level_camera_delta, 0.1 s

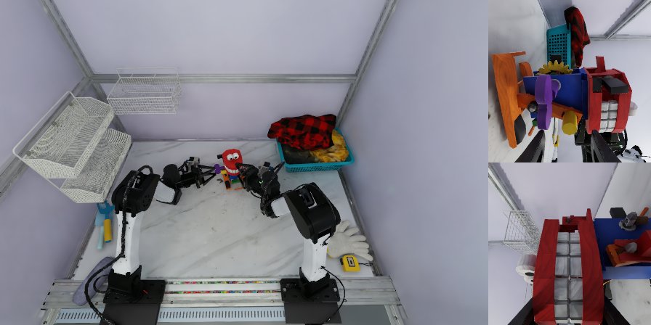R -21 728 536, -69 7 72, 4 100 -5, 53. L -139 788 564, 93 0 36, 0 -100 1, 43. Camera 883, 0 79 62, 100 -1 0

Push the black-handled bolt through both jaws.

R499475501509499504459 L500500500500500500501
